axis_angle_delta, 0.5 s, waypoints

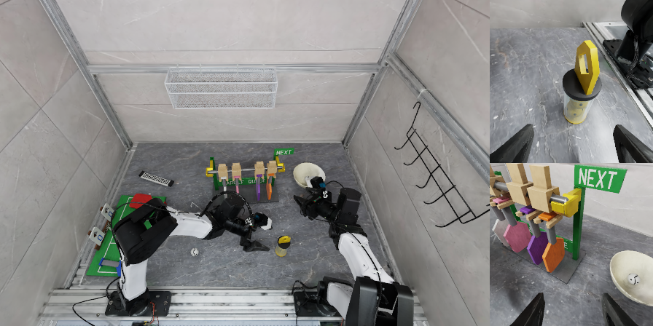R 324 -252 168, 77 54 -34, 58 -81 1, 58. L 196 -123 78, -20 -89 -40, -98 19 5, 79. Camera -128 -44 890, 64 0 -77, 0 -100 0

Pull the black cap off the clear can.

right position: 0.0 0.0 0.0; gripper: 5.9
left position: -0.3 -0.6 1.1; rotation: -0.77 -0.43 -0.48 5.0; gripper: 8.0
